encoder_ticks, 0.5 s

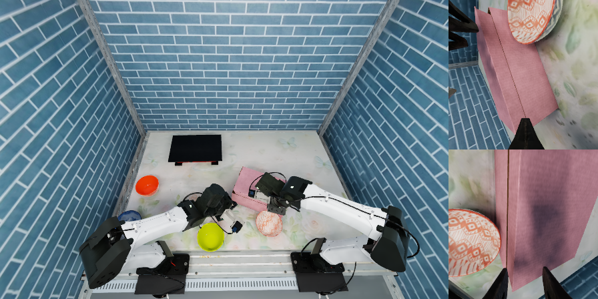R joints 51 76 60 -63 21 -26, 205 -147 145, 37 -9 -92, 89 -24 38, 37. L joints -51 69 33 -2 7 91, 200 20 130, 39 -68 -62, -38 49 -78, 0. Camera -135 77 889, 64 -2 -77, -1 -100 1
2629,2913,2726,1333,2282,1754,37,1468,2836,2421,2024,2127,3079,0

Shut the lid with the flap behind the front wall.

2648,2938,2692,1330,2295,1861,40,1468,2836,2421,2024,2128,3079,0
